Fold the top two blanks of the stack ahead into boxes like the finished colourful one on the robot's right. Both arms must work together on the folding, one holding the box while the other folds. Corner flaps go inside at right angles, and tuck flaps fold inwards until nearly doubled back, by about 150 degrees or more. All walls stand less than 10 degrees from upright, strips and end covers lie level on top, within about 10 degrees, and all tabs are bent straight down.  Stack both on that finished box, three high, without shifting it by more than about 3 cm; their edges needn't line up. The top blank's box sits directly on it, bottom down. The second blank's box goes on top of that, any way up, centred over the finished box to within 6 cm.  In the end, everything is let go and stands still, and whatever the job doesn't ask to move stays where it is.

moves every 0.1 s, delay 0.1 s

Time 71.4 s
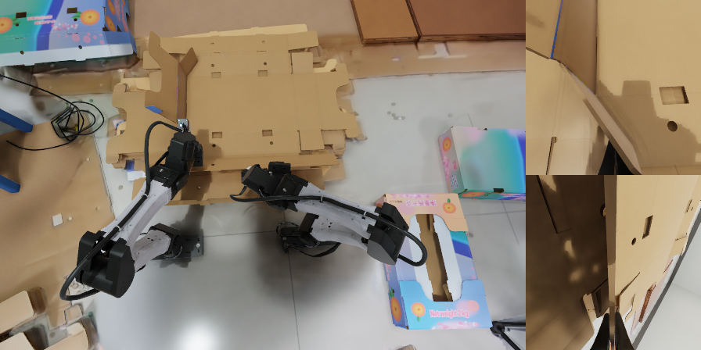C569 R523722341515563576497423564003 L449723360497566575600502503000

L512480537505495499500
L509481539505496498500
L505483527504497499500
L503484516504498499500
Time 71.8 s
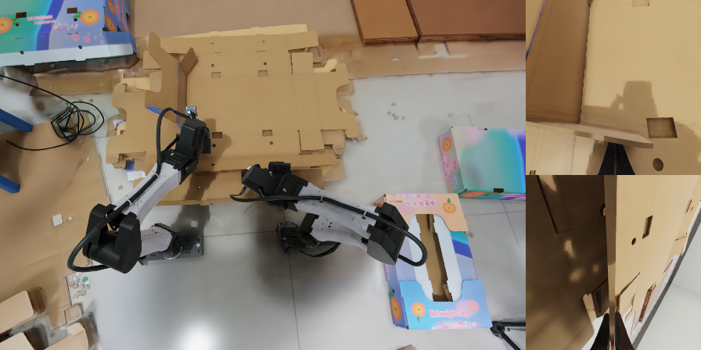C569 R523722341515563576497423564003 L454722370495565576600502505000

L502474493504498499500
L502463476504498499500
L503449465506497498500
L505440464509497497500
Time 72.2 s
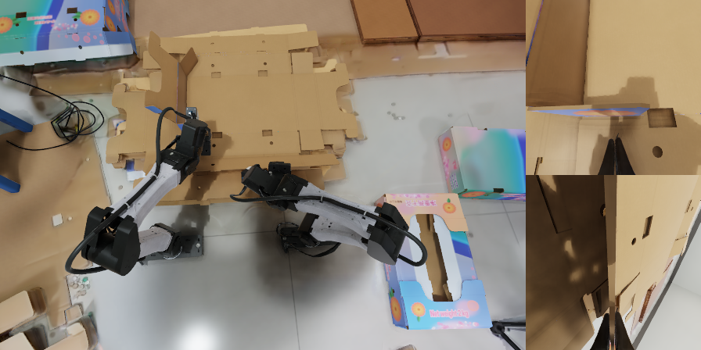C569 R523722341515563576497423564003 L454720365494568573600504504000

L492452470508496496500
L479466474506495496500
L476477479504496497500
L473485477502497498500
